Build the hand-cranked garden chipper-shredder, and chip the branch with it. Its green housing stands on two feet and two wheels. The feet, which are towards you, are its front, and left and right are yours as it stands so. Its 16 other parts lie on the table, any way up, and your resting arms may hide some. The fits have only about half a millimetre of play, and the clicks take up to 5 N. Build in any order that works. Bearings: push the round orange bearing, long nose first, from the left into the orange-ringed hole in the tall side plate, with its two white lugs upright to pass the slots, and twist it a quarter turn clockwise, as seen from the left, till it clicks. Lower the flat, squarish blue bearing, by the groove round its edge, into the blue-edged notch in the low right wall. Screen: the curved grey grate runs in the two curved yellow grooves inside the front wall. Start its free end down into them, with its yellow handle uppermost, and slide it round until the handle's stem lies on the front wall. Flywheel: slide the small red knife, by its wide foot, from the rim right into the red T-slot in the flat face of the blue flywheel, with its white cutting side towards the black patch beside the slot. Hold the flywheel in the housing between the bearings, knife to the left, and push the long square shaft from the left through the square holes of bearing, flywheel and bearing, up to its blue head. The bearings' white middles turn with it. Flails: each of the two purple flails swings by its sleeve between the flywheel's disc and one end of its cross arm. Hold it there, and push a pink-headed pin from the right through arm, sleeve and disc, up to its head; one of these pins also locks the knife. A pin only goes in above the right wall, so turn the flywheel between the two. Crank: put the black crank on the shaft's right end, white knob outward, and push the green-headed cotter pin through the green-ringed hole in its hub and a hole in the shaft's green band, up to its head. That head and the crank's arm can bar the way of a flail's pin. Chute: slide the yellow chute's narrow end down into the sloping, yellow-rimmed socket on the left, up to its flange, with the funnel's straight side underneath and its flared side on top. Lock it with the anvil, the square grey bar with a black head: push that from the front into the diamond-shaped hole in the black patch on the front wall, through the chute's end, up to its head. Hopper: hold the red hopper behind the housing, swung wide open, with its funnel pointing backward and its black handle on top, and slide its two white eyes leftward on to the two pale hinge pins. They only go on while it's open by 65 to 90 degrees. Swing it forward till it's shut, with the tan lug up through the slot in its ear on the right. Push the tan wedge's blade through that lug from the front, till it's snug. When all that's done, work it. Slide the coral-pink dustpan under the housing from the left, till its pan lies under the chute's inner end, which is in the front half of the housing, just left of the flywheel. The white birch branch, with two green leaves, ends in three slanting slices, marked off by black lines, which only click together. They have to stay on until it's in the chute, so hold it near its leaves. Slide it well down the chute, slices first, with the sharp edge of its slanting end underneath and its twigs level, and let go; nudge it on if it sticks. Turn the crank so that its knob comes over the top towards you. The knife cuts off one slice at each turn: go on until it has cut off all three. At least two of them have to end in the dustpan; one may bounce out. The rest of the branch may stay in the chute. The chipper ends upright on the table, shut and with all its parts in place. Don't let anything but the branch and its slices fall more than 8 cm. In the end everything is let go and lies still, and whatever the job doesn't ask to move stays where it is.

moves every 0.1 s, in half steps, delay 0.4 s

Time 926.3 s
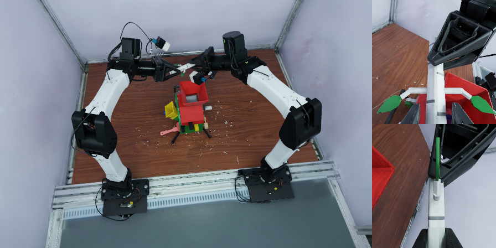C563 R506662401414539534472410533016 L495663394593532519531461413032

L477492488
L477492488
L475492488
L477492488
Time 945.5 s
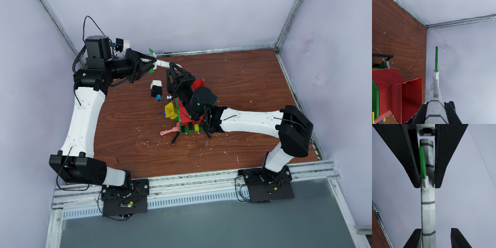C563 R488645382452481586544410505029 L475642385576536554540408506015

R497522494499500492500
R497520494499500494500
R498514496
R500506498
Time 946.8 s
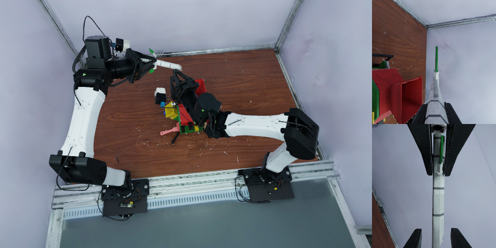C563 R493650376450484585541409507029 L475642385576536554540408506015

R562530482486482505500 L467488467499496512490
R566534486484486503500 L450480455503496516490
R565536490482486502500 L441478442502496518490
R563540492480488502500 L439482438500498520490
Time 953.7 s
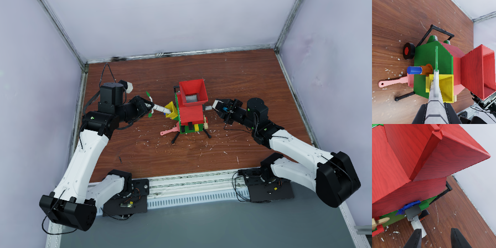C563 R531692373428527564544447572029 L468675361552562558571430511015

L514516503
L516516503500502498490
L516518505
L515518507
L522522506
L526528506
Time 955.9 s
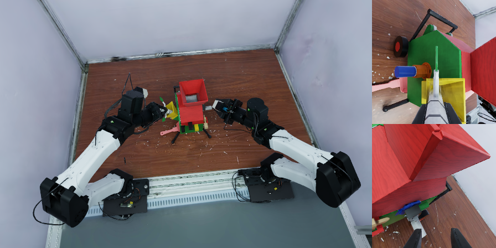C563 R531692373428527564544447572029 L480687363554561558570429509015

hold
hold
hold
hold
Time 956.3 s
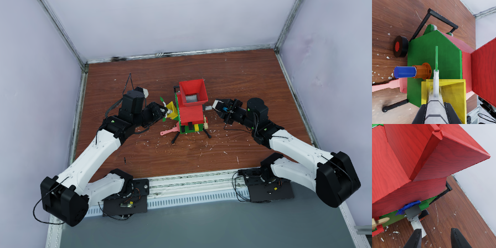C563 R531692373428527564544447572029 L480687363554561558570429509015

hold
L498502500498500500515
L498502500498500500515
L498502500498500500513
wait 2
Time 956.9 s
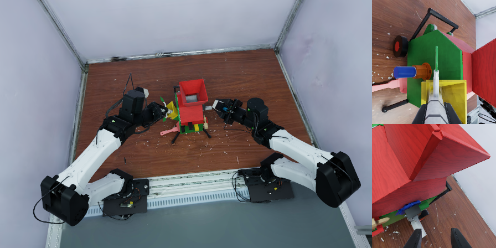C563 R531692373428527564544447572029 L480688363554561558570430509016

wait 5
L494494495
L491490493
L489486491
L489478487
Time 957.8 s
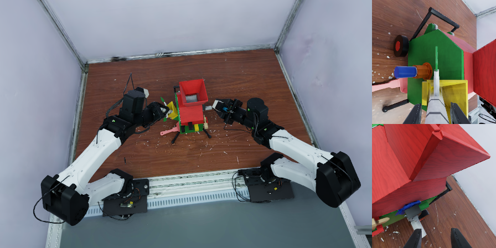C563 R531692373428527564544447572029 L480688363554562558571430510029

L491474487
L491474487
L491474487
L491472487
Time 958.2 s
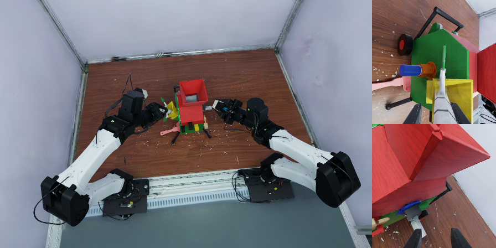C563 R531692373428527564544447572029 L479689362553563557571430512029

L489472485
L489472487
L491472485
L493472485
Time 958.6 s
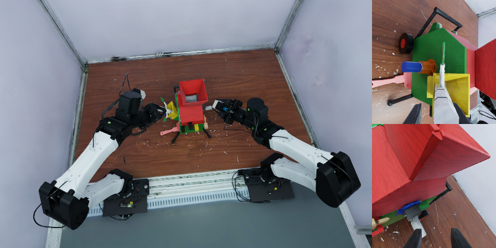C563 R531692373428527564544447572029 L477687360553563557571430512029

L493470485
L491468485
L491470487506504499500
L491470485506504501500
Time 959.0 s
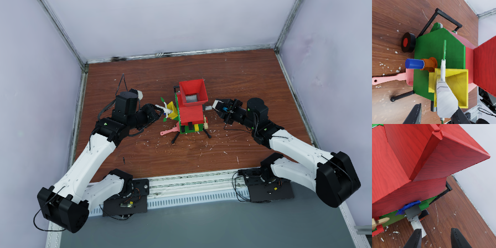C563 R531692373428527564544447572029 L475685358552563557571430512029

L488470481512512503500
L484466476518518506500
L474472472525530508500
L473478467531540511500
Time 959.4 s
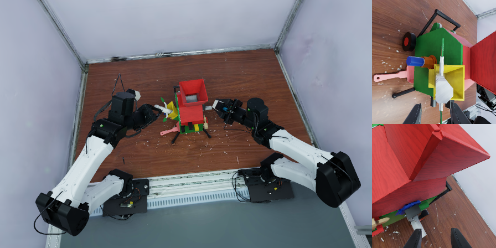C563 R531692373428527564544447572029 L473683357552563557571430512029

L473496469533548513500
L479518468535554517500
L487542471533558517500
L491552471535562517500
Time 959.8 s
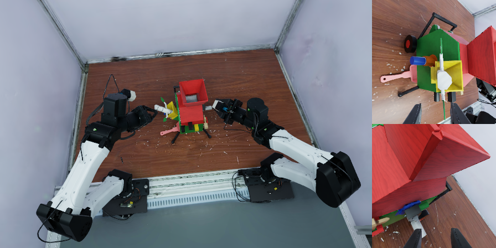C563 R531692373428527564544447572029 L468679355554559560573432501029

L494558477537562515505
L495560484541562514505
L499570490541562514500
L500572496543560512500
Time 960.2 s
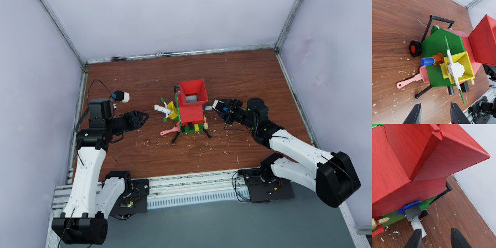C563 R531692373428527564544447572029 L461684352560556557577440478029

L502572500545558512500
L501570506549556510500
L505542507543544508500
L509538509545542508500
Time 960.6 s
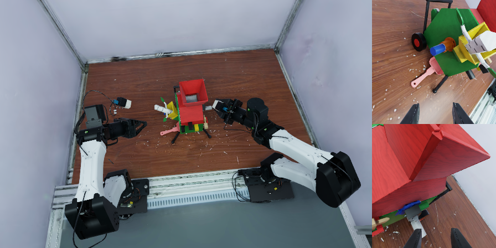C563 R531692373428527564544447572029 L457697352568555548573450453033

L511546513547544508500
L509540509536534503500
L513546509534536503505
L519544514540538506505
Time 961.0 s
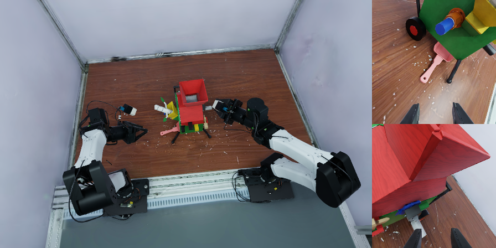C563 R531692373428527564544447572029 L456709353575553540563462433033

L531554517542544506500
L537552513540542506500
L533534511536534503500
L533520511532528501500
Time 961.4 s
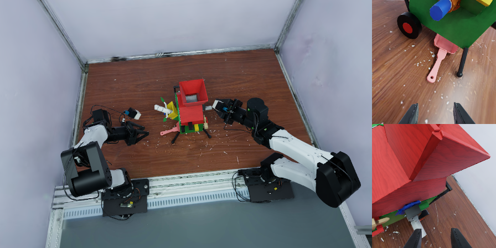C563 R531692373428527564544447572029 L457718355578552534552474419038

L533514507526526498500
L536514503520524498500
L532512499514520497500
L526506500512516497500
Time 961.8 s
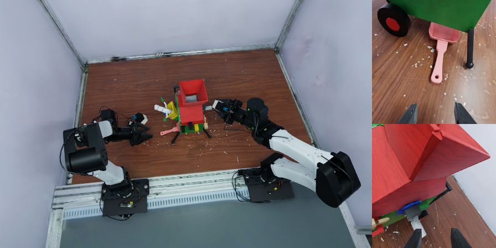C563 R531692373428527564544447572029 L460726357581552527539488409038

L524504498507510495500
L524504496503506494500
L526506496501504494500
L527508494497504494500
